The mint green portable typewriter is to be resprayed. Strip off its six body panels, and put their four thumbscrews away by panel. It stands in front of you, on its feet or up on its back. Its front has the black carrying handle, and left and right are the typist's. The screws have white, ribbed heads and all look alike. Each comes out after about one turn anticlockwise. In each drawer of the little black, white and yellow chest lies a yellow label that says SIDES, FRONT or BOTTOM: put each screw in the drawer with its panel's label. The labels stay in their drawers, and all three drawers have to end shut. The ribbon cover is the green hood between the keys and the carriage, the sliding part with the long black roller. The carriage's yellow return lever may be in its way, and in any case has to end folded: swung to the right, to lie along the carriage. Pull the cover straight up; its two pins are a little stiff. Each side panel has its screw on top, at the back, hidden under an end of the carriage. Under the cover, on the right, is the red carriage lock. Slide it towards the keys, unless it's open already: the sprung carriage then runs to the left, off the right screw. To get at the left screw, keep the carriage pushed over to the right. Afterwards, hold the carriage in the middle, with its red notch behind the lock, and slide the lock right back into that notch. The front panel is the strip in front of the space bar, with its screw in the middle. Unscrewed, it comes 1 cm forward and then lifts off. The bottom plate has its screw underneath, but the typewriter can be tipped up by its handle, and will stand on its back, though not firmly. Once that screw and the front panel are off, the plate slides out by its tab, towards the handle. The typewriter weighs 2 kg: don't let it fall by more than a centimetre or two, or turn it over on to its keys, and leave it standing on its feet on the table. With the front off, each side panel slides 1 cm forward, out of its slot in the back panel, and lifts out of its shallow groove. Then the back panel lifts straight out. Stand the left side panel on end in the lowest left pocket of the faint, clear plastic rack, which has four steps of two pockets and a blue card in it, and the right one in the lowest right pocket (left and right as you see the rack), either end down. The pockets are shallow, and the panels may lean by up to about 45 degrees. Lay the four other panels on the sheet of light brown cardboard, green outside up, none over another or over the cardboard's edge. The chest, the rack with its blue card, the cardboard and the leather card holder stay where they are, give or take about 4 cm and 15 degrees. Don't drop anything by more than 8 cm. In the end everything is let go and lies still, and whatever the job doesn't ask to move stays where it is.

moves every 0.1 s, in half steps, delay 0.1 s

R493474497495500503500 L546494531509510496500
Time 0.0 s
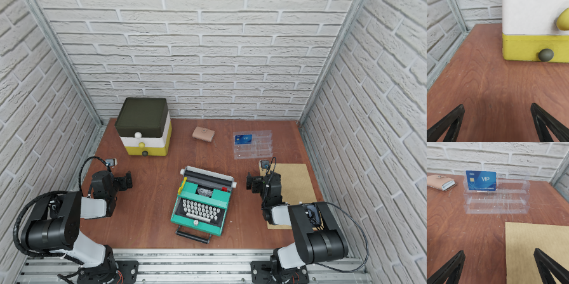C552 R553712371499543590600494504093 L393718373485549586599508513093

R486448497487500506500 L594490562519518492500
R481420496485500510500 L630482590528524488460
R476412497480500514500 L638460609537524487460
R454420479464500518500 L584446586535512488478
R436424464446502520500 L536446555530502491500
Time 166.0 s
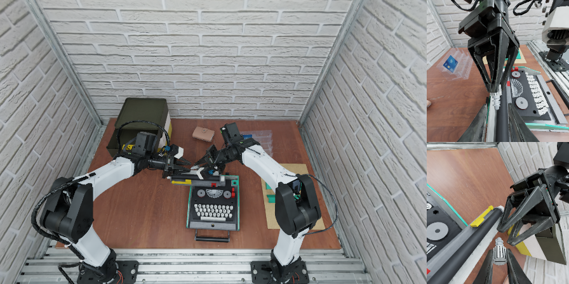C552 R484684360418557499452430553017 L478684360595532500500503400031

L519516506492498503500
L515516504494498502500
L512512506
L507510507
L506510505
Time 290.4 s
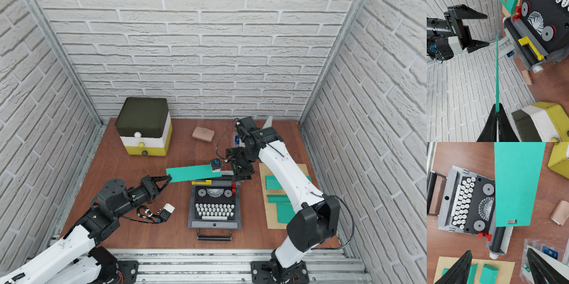C552 R516679351464593511476480595074 L463669340574519565467594509004

R496508498 L500506500
R497508495
R497508495
R497508495495500496500
R498508497
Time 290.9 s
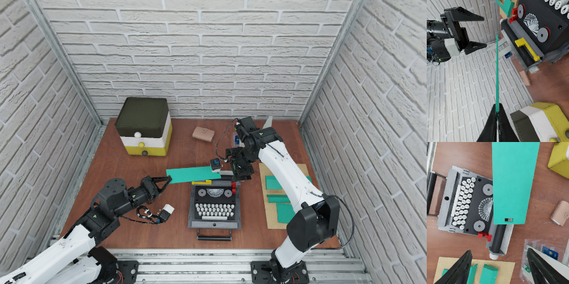C552 R516679351464593511476480595074 L463671340574521564466594508004

R502506499
hold
R503496498
R502496499
R502496499
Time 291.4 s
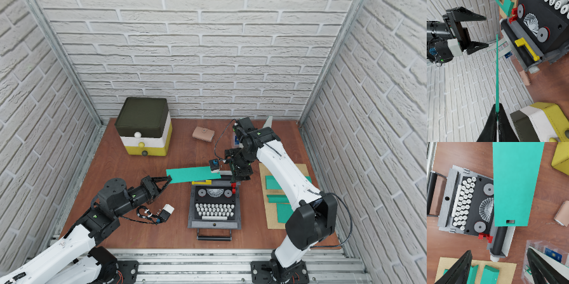C552 R515681351465593509476482595074 L463671340574521564466594508004

R500496500
R500494500
R498494501
R498494501
R498496501
hold
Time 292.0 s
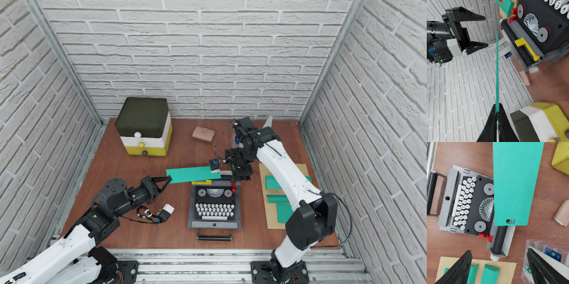C552 R515680351465593509476482595074 L463671340574521564466594508004

hold
R500498500500500500468
R500498500500500500468
R500500500500500500483
hold
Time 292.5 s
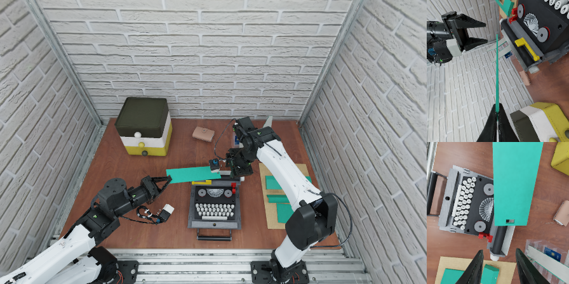C552 R515680351465593509476482595043 L463671340574521564466594508004

hold
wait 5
R452482497499500498532
R405464493498502497532
R364458490499502498517
R362468486497506499500
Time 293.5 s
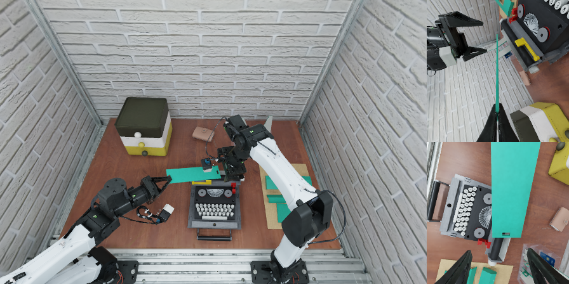C552 R505676350465593509473480594074 L463671340574521564466594508004

R413500490498512501500
R456520499502514503500
R488532508500512500500
R493528517502510499500
R491514518503506501500
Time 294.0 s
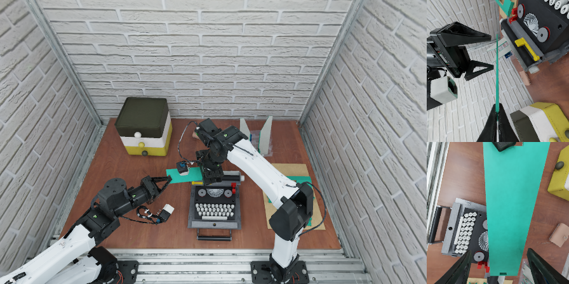C552 R490677347466594508474483595074 L463671340574521564466594508004

R490520517
R489524512499502498500
R490530510496502498500
R491526508
R493520507
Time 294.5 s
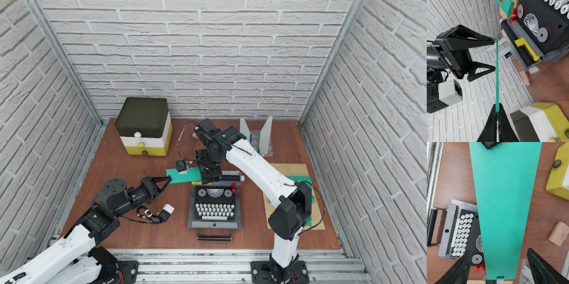C552 R489678348466594509476482595074 L463671340574521564466594508004

R495516506
R495514506
R495514506
R496512505
R497510502
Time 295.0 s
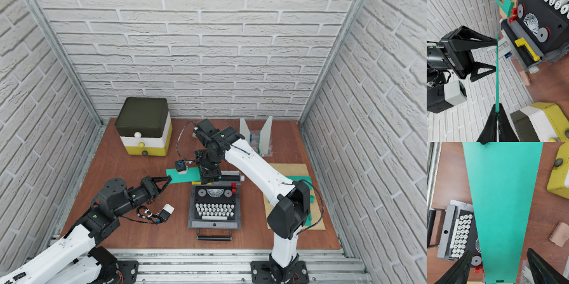C552 R488680349466594508476483596074 L463671340574521564466594508004

R498506501
hold
hold
hold
hold
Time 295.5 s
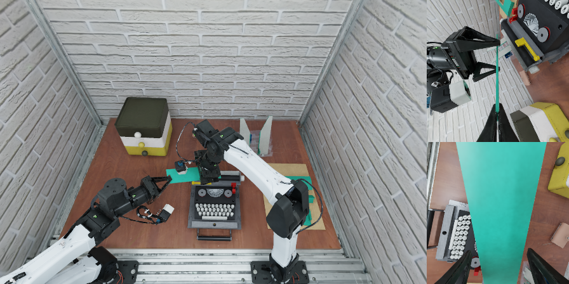C552 R488681349466594508476483596074 L463671340574521564466594508004

R502498499499500498468
R502498499499500498468
R502498499500500500483
R501498497500500500491
R501498497500500500491
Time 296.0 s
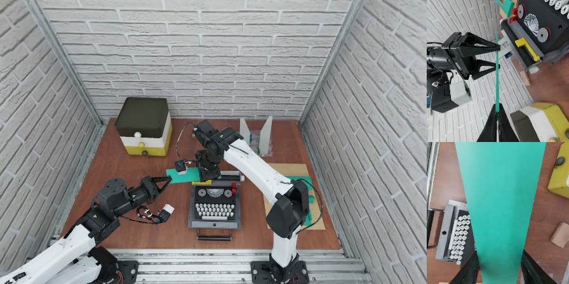C552 R488681349466594508476483596052 L463671340574521564466594508004

R501498497500500500491
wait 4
L500500500500500500521
L500500500500500500521
L500500500500500500516
L500506500
L500508500
R501498504 L500508500
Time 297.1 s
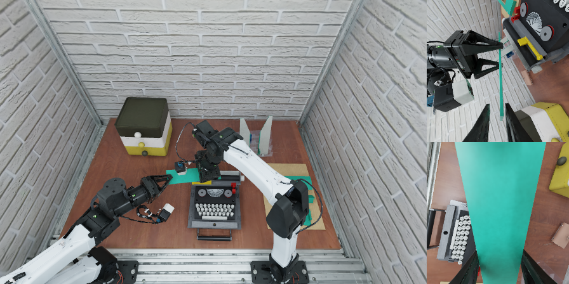C552 R488681349467594508476484596052 L463670340574520564467594510023

R501498504 L467492470513500494500
R501498504 L435478441526498485500
L438454438524500486500
L468444454514506493500
R552498520499504496490 L500478483497510502500
R603498536499508491490 L508510494490508507500
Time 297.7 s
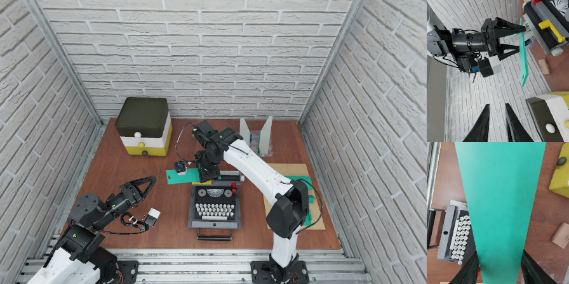C552 R488681349467594508476484596052 L453656332573499569477594526023

R647498547498510487490 L508528494488506508500
R663494543497508485490 L508532497488506508500
R658490534500502486490 L508526497490504507500
R654492529499498484490 L508522497492504506500
R651500529496496483490 L505516497495504503500
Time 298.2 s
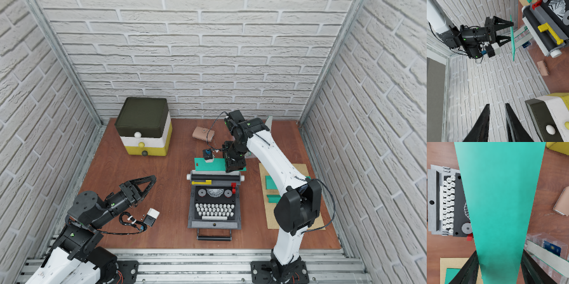C552 R516682361475596510488486598052 L453657332574502567476594523023

R653506531496498483490 L502510499
R646526535497498482490 L502504499
R642552536495498482490 L502504499
R634578536493498483490 L500504500
R631594538493498483490
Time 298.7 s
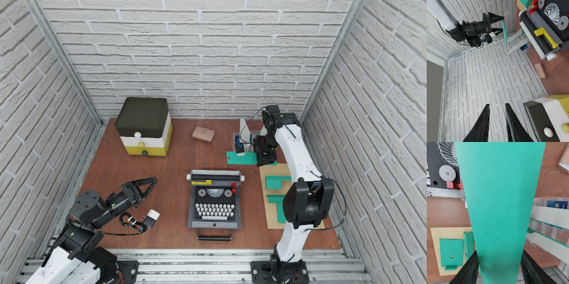C552 R548685369485598512495487599052 L454658331575504566476594522023

R627602543496498483490 L498504501
R628600548497500482490 L498504501
R629600549500500483490
R629600549500502483490
R627602546499502484490
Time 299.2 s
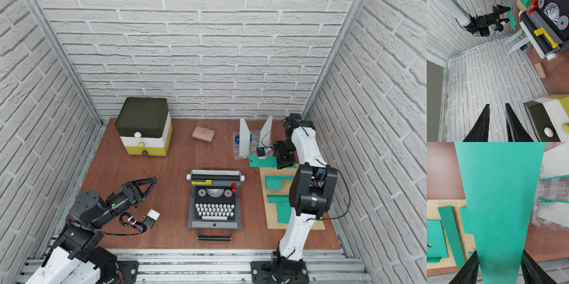C552 R574703377494599509501491600053 L454658331575504566475594523023

R621604545496500483490
R587604535490498490490
R553600527488496494490
R522574514489494498490
R507554507490492500490
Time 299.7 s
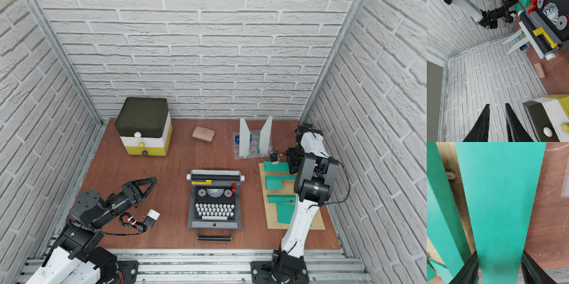C552 R593724382500600503506497600052 L454658331575504566475594522023

R503526505493494500490
R503512505497494499490
R501506502497494499490
R499508496494494499490
R499508496494496499490
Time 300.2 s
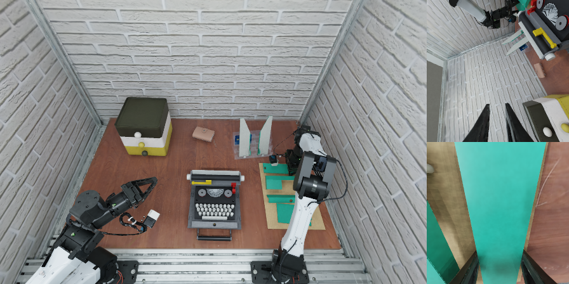C552 R594728384500600502504498600052 L454659331575504566475594522023

R499508496494496499490
R499508496496496501490
R497508492496496501490
R497506492
R497502495
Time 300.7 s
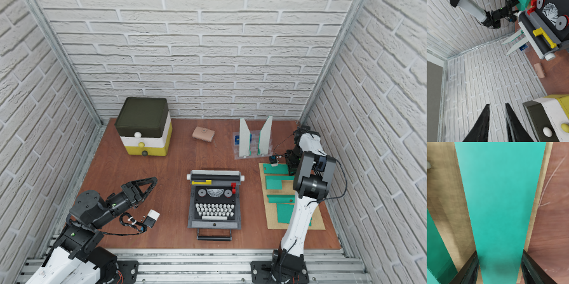C552 R594728384501600501503499600052 L454659332575504566475594522023

R497502495
R498502497
hold
hold
hold
R499502498498500501514
